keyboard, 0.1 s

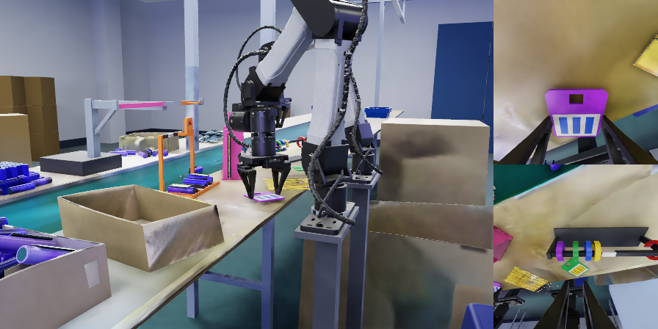R 109 119 1445, 10 99 -9, 64 0 77, 20. L 43 240 967, 3 100 -4, 89 -1 45, 70. Camera 258, 0 18 98, 100 0 0

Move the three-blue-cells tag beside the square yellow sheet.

R> x1 L> d3 r2 w3 e7 x5
